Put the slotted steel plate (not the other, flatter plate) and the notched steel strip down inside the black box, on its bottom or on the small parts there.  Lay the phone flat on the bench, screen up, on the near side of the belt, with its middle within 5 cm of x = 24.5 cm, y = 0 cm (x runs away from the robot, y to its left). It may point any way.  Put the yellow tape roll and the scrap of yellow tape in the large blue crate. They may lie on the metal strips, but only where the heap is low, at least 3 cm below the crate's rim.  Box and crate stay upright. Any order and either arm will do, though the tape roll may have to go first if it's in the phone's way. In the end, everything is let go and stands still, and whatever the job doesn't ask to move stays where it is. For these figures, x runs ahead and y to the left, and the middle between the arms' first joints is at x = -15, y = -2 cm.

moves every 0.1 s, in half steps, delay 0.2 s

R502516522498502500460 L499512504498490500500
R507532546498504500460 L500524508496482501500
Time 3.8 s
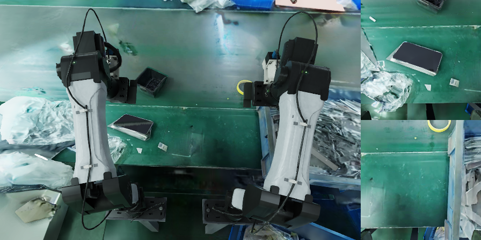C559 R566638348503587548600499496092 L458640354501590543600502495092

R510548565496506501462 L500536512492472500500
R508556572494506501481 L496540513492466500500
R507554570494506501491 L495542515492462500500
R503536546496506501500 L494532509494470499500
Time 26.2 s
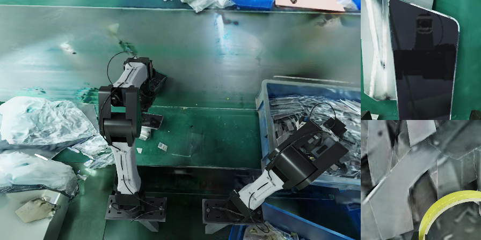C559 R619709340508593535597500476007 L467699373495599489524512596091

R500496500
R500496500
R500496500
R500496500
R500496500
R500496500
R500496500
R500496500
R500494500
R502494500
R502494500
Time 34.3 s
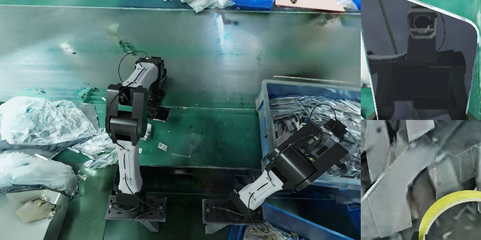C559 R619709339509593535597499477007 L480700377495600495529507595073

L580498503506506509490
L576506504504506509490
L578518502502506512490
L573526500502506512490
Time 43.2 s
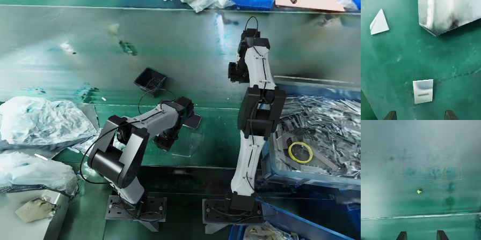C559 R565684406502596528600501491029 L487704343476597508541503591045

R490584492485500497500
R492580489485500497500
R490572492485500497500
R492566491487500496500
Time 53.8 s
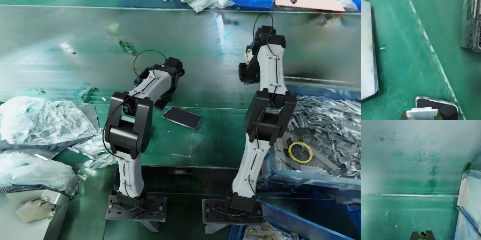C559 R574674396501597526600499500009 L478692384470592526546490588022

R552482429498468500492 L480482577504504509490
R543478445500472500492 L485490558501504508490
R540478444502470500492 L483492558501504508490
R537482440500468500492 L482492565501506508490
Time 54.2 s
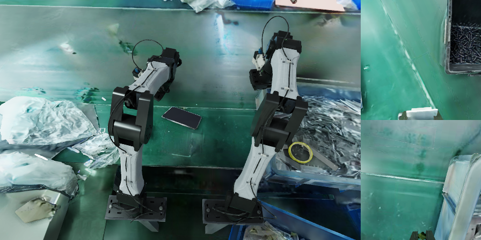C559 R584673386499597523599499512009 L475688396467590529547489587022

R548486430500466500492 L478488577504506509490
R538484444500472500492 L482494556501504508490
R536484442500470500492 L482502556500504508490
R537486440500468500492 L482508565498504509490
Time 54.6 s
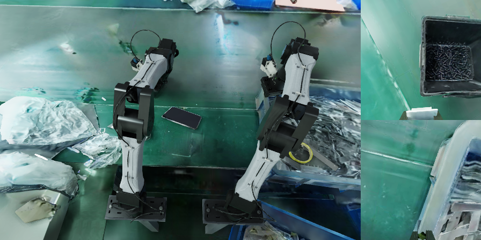C559 R592673378496598520597499523009 L472685406465588533549487586022

R548488430500466500492 L478514577498504511490
R536484444502472498492 L482518556498504509490
R534484445502470498492 L486536543493504507490
R536486440502468498492 L489550539491504506490
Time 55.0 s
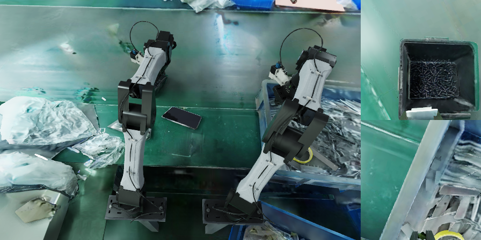C559 R601674369495598518594498534009 L469686417462586533550489586022

R546488430500466498492 L490568543489504504490
R536488444500472500492 L489562529487502505490
R535490447502470500492 L495562515486502503490
R538492444502468498492 L500556508490502502490
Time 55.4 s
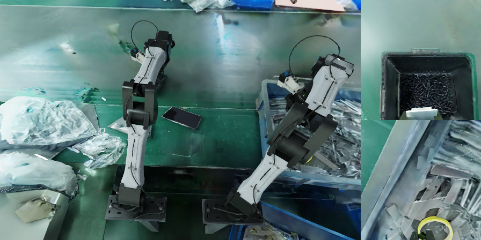C559 R609674360494599516589498545009 L467694422461587529552494585022

R549494434500466498492 L503560504490502502490
R535494447500472500492 L503552504490502502490
R533504449500470498492 L502552502490502500490
R539514450500468498492 L502548502492502500490
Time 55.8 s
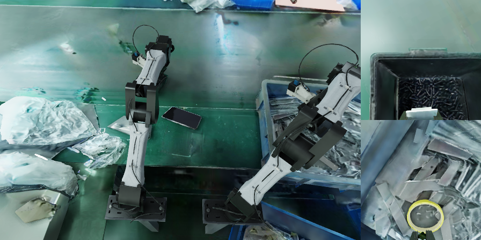C559 R617674352493599514583498555009 L467700423460588526552498585022

R547524436498468498492 L502542502492500500490
R535524449496474501492 L502536502494500499490
R529546458496476501492 L502532500
R524566467496478501492 L502524500
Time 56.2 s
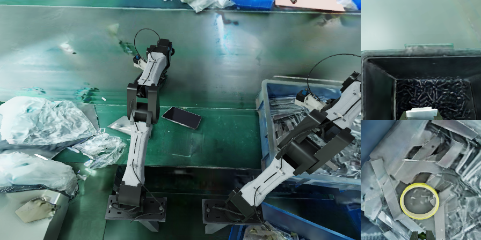C559 R623675344493599514577496563009 L467704423460588524552501585022

R525584459493478503492 L502520500
R516562466493484505492 L502520500
R506568477493488507492 L502520500
R500578488495492505492 L502520500
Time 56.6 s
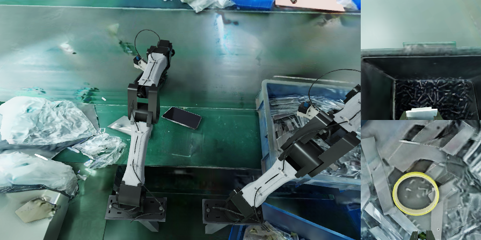C559 R628684340494599513571495570009 L467705423460589523552501585022

R496594489495494507492 L502520500
R491578485494496509492 L502520500
R491568485494498509492 L502520500
R494558489495498507492 L502512502
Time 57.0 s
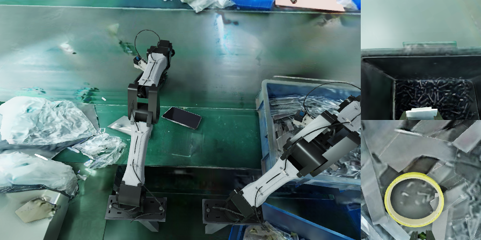C559 R629697339493599511569497573009 L467706423460589523552502585022

R496558489495498507492 L502504502
R493554487495498507492 L503498504
R493546487495498507492 L502496502
R493538487495500505492 L502496502
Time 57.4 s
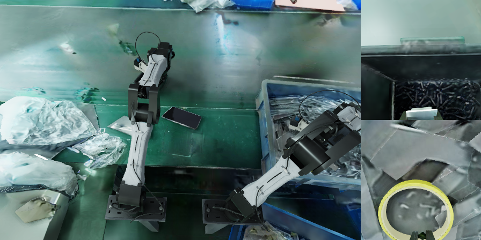C559 R629704339492599511569497573009 L467708423459589522552503585022

R494534489497500505492
R493534487495500505492
R493534487495500507492
R493534487495500507492 L502498502
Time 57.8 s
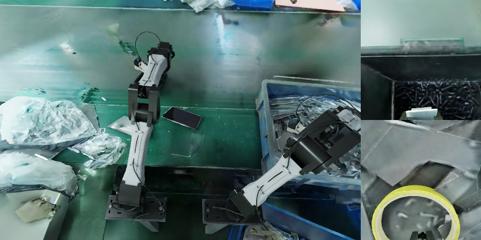C559 R629707339492599511568497573009 L467708423459589522552503585022

R494530489497500507492 L502498502
R494524489497500505492
R494518489497500505492
R494516489497500507492 L502498502
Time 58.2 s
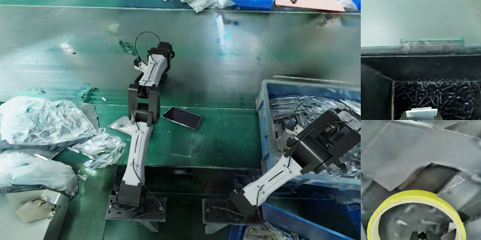C559 R629710339492599511568498573009 L467708423459589522552503585022

R494514489497500505492
R494514489497500505492
R494514489497500505492
R494514489497500505492
R494514489497500505492
R496512491
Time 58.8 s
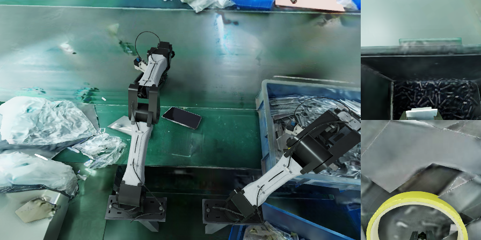C559 R628710339492599510568498573009 L467708423460589522552502585022

R499512492
R499510492
R499510492
R499508492
R499508492
R499510492
R499508492
R499510492
R499508492
R499510492
R499508492
R499508492
R499510492
R499508492
R499510492
R499508492
R499512492 L498508502
R499516492 L494518503
R499516492499500504514 L494518503500500500514
R496516491497500505512 L496516501498500500509
R496512491497500505508 L499516494496502501506
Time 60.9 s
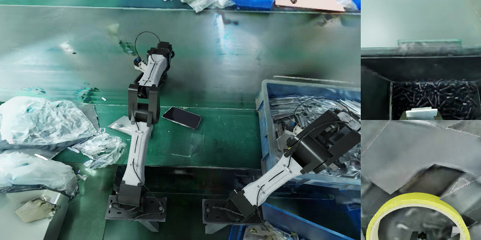C559 R628711339491599510569498573010 L467708424460589523552501585022

R497510493 L501514496
R497510493 L501510496
R497510493 L501508496
R497510493 L501508496
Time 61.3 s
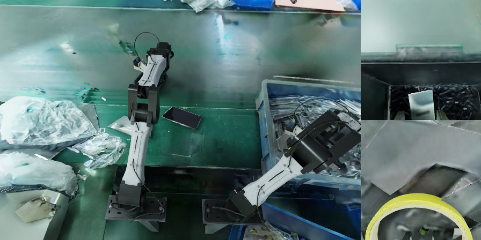C559 R628712338491599510569499573020 L466709424460589523552501585030

R497484494 L501482496502502502500
R499458494498498502500 L501454496506502501500
R504416499 L501408496514502501500
R518378509507500493500 L502360498522502500500
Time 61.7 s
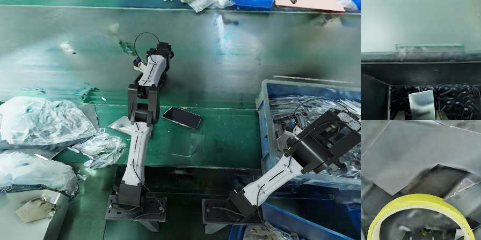C559 R626711337488599508569503573020 L466710424460589522552502585030

R522366510510500488500 L494356477525500501500
R520366508512500486500 L483372452521500502500
R513374506512500486500 L475402431515498503500
R502384500512498490540 L467434421509498504500
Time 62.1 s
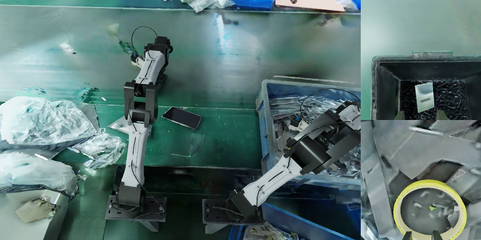C559 R627696337487599507569504573020 L465695421461587529552495585030

R495386495515498491540 L462454416505496505500
R490386492515498491540 L461460414503496504500
R496410499515498491534 L472460440505498503500
R485420495517498493523 L473462442507498505500
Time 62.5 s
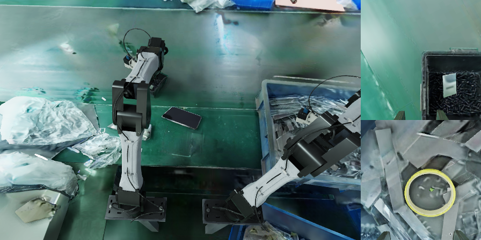C559 R626683335487599508569503573069 L460690407460587528550495586030

R473424487516498497507 L471466434507500505500
R463418478518498499500 L466470415503498504500
R473430487516498497500 L472466440505498503500
R473444489516498497500 L473468442507500503500
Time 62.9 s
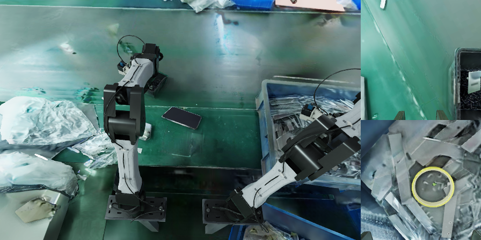C559 R623675333488599511569500573092 L457689399460587527549495587030

R469456488514498499500 L473476432505500503500
R462456481514498501500 L467480413
R466462484510498500500 L477476441
R476472492510498500500 L479476441505500503500
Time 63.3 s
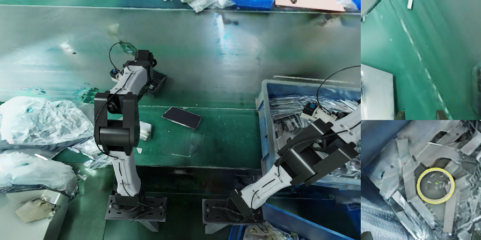C559 R620668330488598517569496572092 L451688386459587526547497588030

R483482497506498501500 L477482433
R486486499506498501500 L469486414500498502500
R487484498 L478482439
R487484498 L481484441
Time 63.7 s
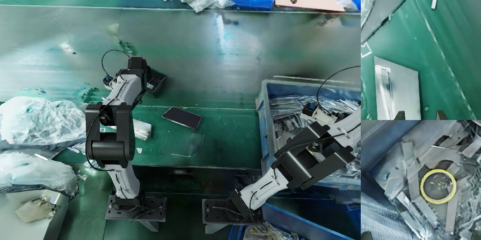C559 R618667329488598518568495573092 L447687376457587524546498589030

R487484498 L478490429
R487484498 L471490414502500502500
R489482498 L481486441
R490482500 L483490442502502502500
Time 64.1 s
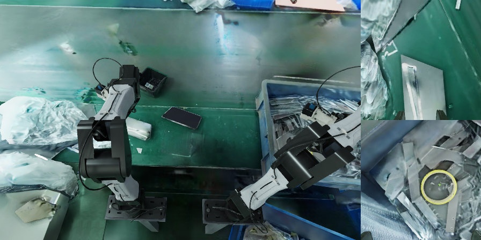C559 R618667329488598518568495573092 L443686366457587523544498590030

R490482500 L479498431
R490482500 L472498416500500500500
R490482500 L483494440
R490482500 L485496440
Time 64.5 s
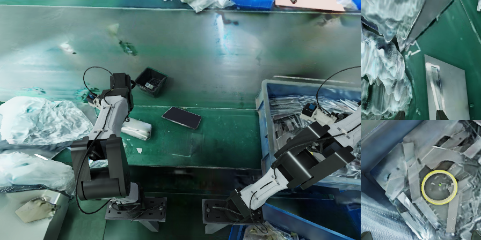C559 R618667329488598518568495573092 L438685356456587522542498591030

R489484498 L484504428496504501500
R493490497 L477502411
R496496499 L486500437
R496500499 L486502437498504500500
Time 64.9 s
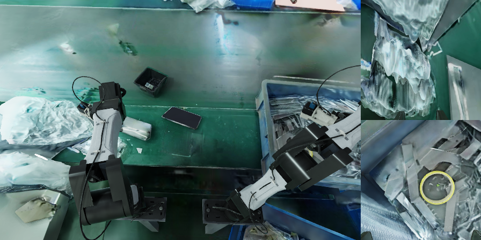C559 R617665329489597521568492573092 L434684346455587521540498591030

L485508430
L478508415496502499500
L489506441498506500500
L489512443496508501500
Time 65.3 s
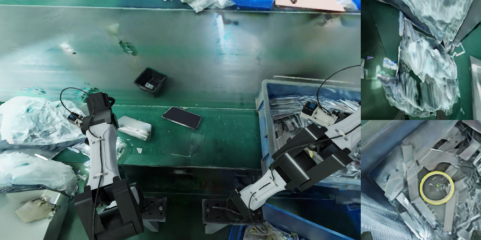C559 R617665329489597521568492573092 L429683334455587520538499593030

L485520434496508499500
L477522421496506499500
L490516447496510499500
L492530457496514499500
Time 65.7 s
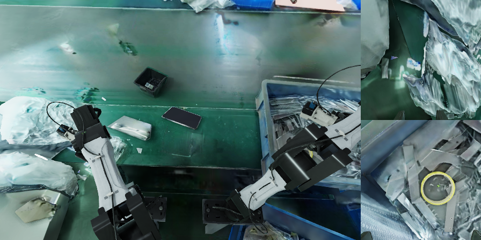C559 R617665329489597521568492573092 L424683323454587518535499594030

L485544452498512498500
L479550445498510498500
L490536467498514498500
L496540489500516500500
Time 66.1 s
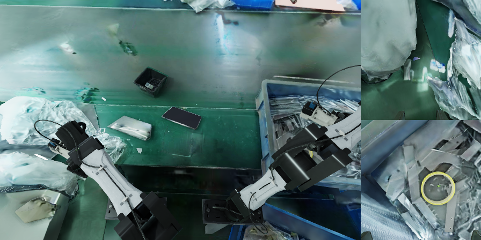C559 R617665329488597521568493573092 L419687313454587515532501595030

L496544501502514502500
L498550498500510498500
L502546498499508496500
L502538498500508498500
